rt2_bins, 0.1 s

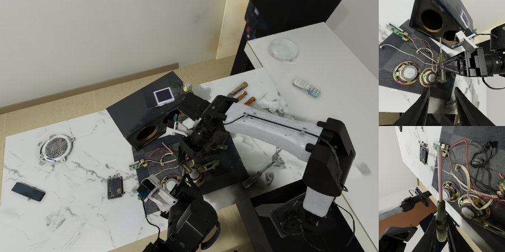R 308 3 123, -26 67 -69, 18 -67 -72, 19. L 239 31 178, 70 -30 -64, 25 -74 62, 46. Camera 171 40 720, 37 -17 -91, -41 -91 0

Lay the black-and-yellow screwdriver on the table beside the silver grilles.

0 128 128 128 128 128 129 255 128 128 128 128 128 128 133
